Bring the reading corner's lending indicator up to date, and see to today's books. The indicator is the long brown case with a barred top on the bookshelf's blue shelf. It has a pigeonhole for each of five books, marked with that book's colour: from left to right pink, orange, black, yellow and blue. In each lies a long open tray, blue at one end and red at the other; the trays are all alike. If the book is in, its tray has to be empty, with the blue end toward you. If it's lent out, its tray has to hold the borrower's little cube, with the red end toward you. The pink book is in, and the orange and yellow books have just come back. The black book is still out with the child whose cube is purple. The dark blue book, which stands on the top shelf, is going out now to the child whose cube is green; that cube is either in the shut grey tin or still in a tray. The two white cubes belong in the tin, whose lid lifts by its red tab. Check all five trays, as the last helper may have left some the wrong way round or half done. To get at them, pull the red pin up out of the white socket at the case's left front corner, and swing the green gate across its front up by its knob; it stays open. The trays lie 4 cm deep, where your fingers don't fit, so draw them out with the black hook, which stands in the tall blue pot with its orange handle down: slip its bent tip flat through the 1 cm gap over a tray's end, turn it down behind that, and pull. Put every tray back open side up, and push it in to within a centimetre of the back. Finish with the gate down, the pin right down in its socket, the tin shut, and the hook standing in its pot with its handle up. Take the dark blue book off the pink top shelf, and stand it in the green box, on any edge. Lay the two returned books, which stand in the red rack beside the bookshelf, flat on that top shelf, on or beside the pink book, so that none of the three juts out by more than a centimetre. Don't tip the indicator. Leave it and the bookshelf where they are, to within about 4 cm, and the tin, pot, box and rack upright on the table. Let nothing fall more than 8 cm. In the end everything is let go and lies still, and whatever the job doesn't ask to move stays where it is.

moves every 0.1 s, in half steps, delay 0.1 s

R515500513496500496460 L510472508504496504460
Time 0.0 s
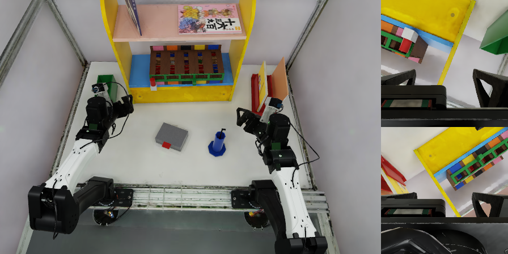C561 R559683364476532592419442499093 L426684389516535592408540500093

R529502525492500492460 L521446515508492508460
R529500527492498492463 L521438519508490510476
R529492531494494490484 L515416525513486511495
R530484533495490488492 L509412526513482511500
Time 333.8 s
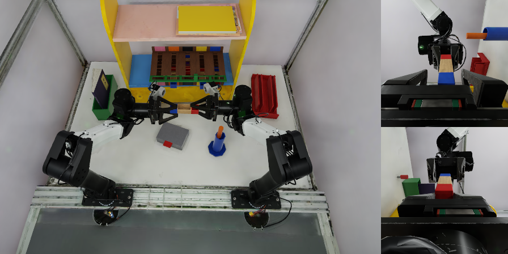C561 R504681370400500508501400506024 L485677371600498501502600497055

R500492498 L502500504
R500492498 L502500504
R500492498 L502500504
R500492498 L502500504
R500492498
R500492498
R502492498
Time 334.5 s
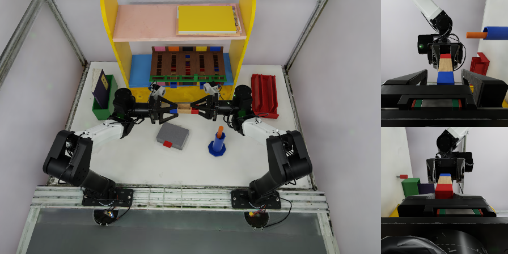C561 R504681370400500508501400505024 L485677372600498502502600497055

R502496498
hold
hold
hold
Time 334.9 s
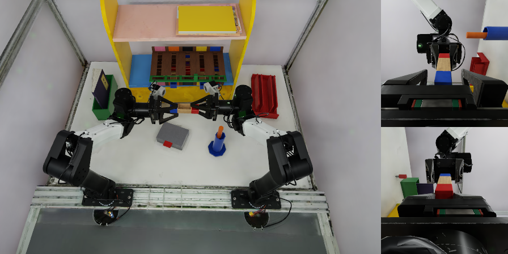C561 R504680369400499508501400504024 L485677372600498502502600497055

L500500500502500500495
L500500500502500500495
L500500500500500500490
L500500500500500500490
L500500500500500500490
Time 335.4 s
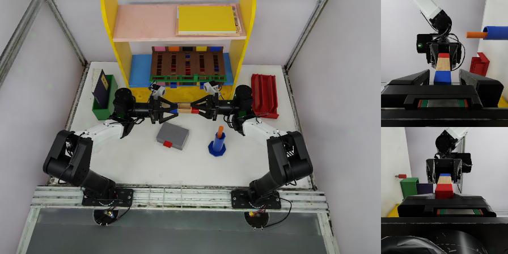C561 R504680369400499508501400503024 L485677372600498502502600497048

L500500500500500500490
L500500500500500500490
L500500500500500500490
L500500500500500500490
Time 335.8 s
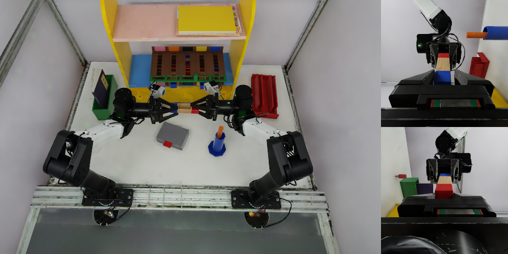C561 R504680369400499508501400503024 L485677372600498502502600497031

L500500500500500500490
L500504498500500500490
L500504498498500500490
L500504498498500500495
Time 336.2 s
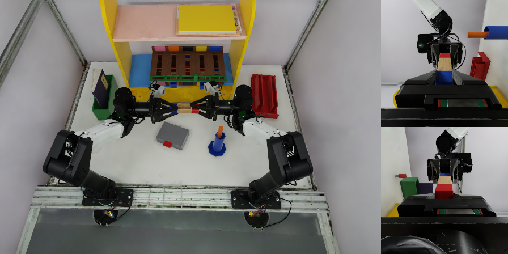C561 R505680370400499508501400503024 L485676372600498501502600498024

L500504498498500500495
R498502500498500500522 L500504498498500500495
R498502500498500500522 L500504498498500500505
R500502500498500500514 L498504498
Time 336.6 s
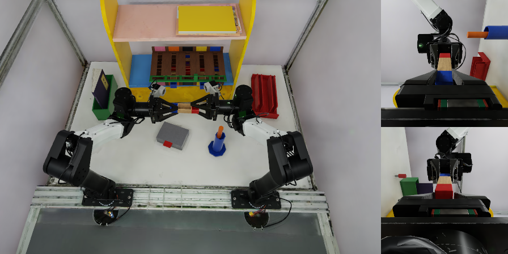C561 R505680370400499508501400503038 L485676372600498501502600498023

L498504498
L498504498
L498504498
R526504499 L498504498
R554504498 L498504498
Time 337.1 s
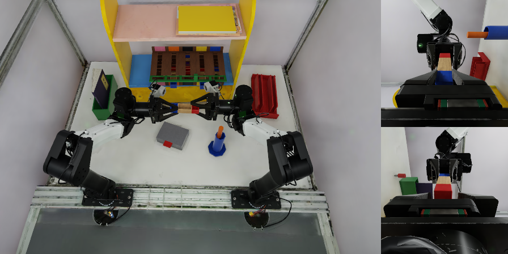C561 R505680370400499508502400502045 L485676372600498501502600498023

R574502499
R576500495
R548500490500494498500 L470490501502496498500
R521502487500492496500 L442480503502492498500
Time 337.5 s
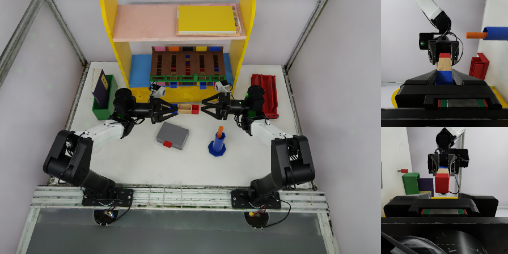C561 R516680371401499512502400502045 L485677372600498502502600497023

R503504488498492496500 L442478501502492498500
R502504492498494496500 L448446496504484492500
R502500498500496494500 L458428492503478488500
L466436494502480490500
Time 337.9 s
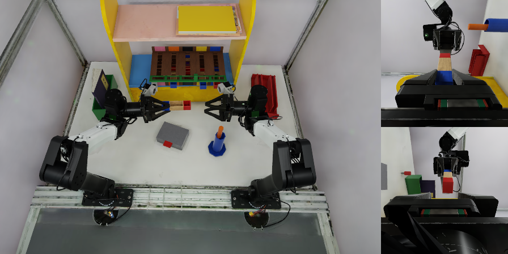C561 R518681369400500509500400503045 L477675373599496510504600496023

R502496498504498494500 L462440508501470488500
R504502496502498492500 L463450518497460488500
R504504496502498490500 L463466524495452488500
R506502496504498490500 L463474528496446490500
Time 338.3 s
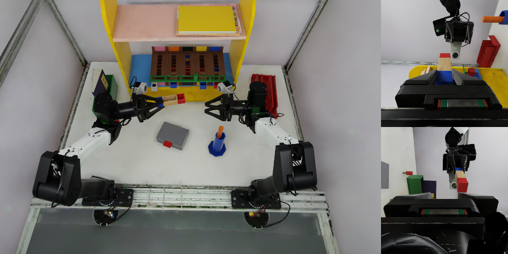C561 R518680369400503508497400500045 L471667372597491523510599498023

R508506492503498488500 L468494536494444492500
R510510490501500486500 L472514539490442494500
R510512490501500484500 L478530541490442496500
R511516487501500482500 L480538541492442498500
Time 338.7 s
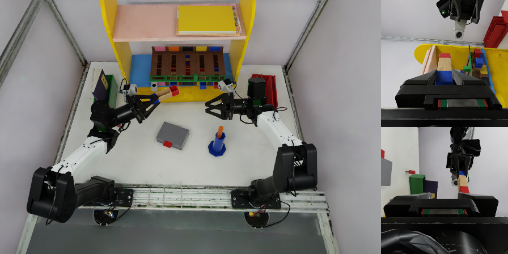C561 R519679368401508507492400495045 L466666374587488547515599498023

R513518485503500476500 L478538539496440500500
R515522485505500472500 L478538535498438502500
R519528481506500464500 L477532529500438504500
R525534477508498458500 L475528525502438504500
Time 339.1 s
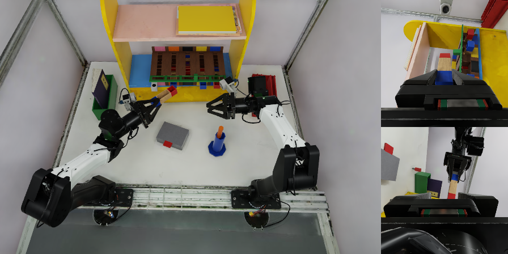C561 R521677367402517509482403487045 L466675376573492568515599496023

R529534473510498453500 L471524523504436506500
R531534471512498451500 L471522521504436506500
R531534469512498449500 L471520519504436506500
R530526467514498447500 L471522517504438506500
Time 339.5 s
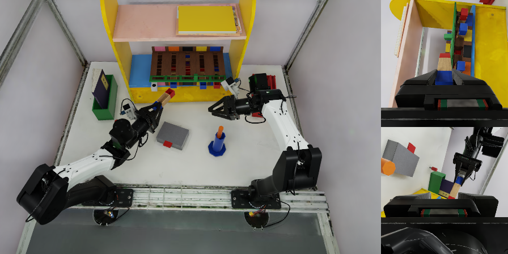C561 R524679365406533511465409478045 L466681376557496582512599497023

R530516467518496447500 L469524513504436506500
R530514465518496449500 L468522509504436506500
R530516465518496449500 L470520503504436506500
R532518466516498447500 L470518501504434506500
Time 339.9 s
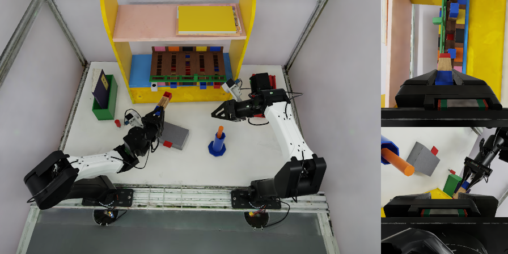C561 R529680362419555518442425467045 L467689375532500595507600498023

R533516468518498447500 L472512503504436506500
R535516472518498447500 L474504507506438504500
R537516472518498447500 L476488537508452500500
R539514476518500447500 L479480561508464498500
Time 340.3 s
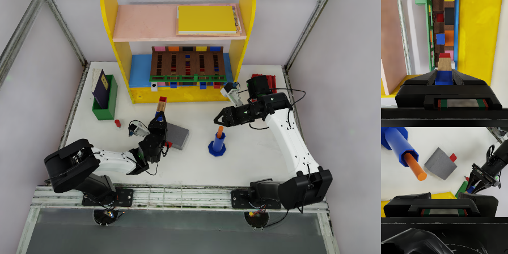C561 R532680358431569523429443459045 L466695373509502600501600498023

R531510483510500459500 L482476553506478498500
R533510482512502459500 L490476549506488498500
R535510482514502457500 L498482544
R535512476518500453500 L502486546
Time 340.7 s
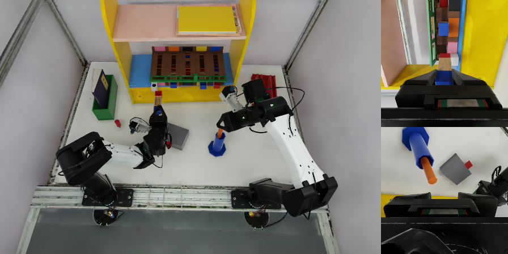C561 R535680355448579531419465453045 L463694380493499600503600501023

R539518476518502449500 L506488540
R534532488510504459500 L513486525502506504500
R528542499501508470500 L513486517502506504500
R522542505497508478500 L513488513500506504500
